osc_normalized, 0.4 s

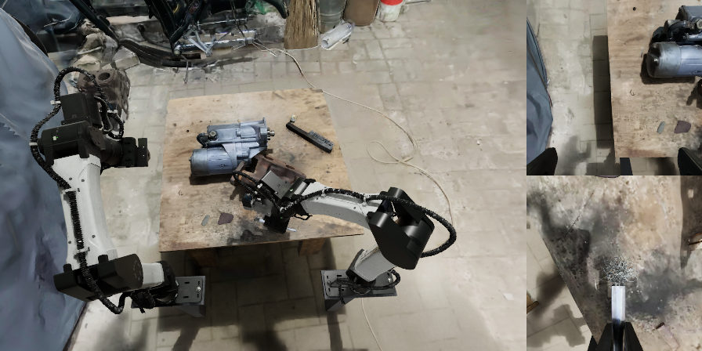R 181 -32 55, 9 29 -95, 93 -37 -2, 9. L 273 327 307, 48 2 -88, 2 -100 -1, 94. Camera -173 -9 931, 51 -1 -86, -4 -100 -2

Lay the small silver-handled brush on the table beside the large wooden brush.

[-0.004, 0.004, 0.004, -0.008, -0.005, 0.000, 0.90, 0.000, 0.000, 0.000, 0.000, 0.000, 0.000, -1.00]
